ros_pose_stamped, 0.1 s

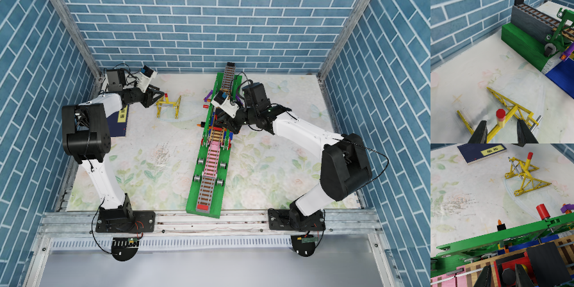R 331 -26 182, 32 72 -61, 91 -42 -2, 24. L 501 221 139, 56 -69 -45, -76 -65 6, 31. Camera -171 13 890, 49 -3 -87, -1 -100 2
right_pose: {position: {x: 0.3307, y: -0.0259, z: 0.1820}, orientation: {x: -0.758, y: -0.479, z: -0.368, w: 0.245}}
right_gripper: {position: 0.0243}
left_pose: {position: {x: 0.5009, y: 0.2206, z: 0.1394}, orientation: {x: 0.782, y: -0.340, z: 0.463, w: 0.242}}
left_gripper: {position: 0.0305}

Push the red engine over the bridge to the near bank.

right_pose: {position: {x: 0.3206, y: -0.0224, z: 0.1849}, orientation: {x: -0.762, y: -0.467, z: -0.378, w: 0.243}}
right_gripper: {position: 0.0240}
left_pose: {position: {x: 0.5009, y: 0.2206, z: 0.1394}, orientation: {x: 0.782, y: -0.341, z: 0.463, w: 0.242}}
left_gripper: {position: 0.0306}
